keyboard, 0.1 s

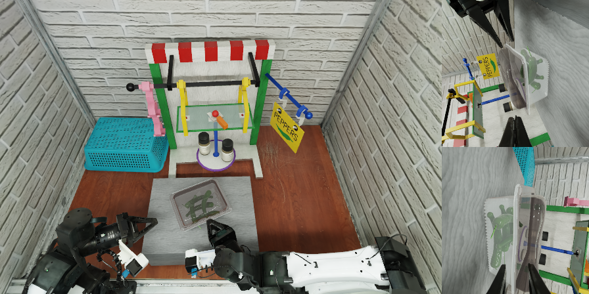R -23 696 262, -50 32 80, -17 -95 28, 23. L -188 670 261, 86 27 44, -29 96 -1, 0. Camera 903, 1 78 62, 100 -1 0

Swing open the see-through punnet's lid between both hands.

R> d1 r1 s2
